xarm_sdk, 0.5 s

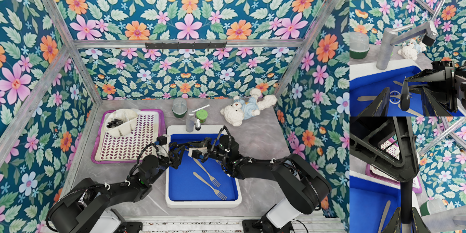R 319 1 151, 45 87 -21, 67 -17 72, 15. L 294 49 183, 76 -65 -7, -58 -72 37, 45. Camera -109 70 892, 63 0 -78, -1 -100 -1
right.set_servo_cartesian([318.7, 0.7, 151.1, 106.5, -41.3, 141.5])
right.set_gripper_position(139)
left.set_servo_cartesian([293.9, 49.0, 182.9, 101.4, -67.8, 38.8])
left.set_gripper_position(408)

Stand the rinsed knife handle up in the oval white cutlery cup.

right.set_servo_cartesian([317.7, 0.5, 149.5, 107.0, -41.4, 141.5])
right.set_gripper_position(0)
left.set_servo_cartesian([295.3, 50.2, 181.1, 101.9, -67.7, 38.8])
left.set_gripper_position(416)
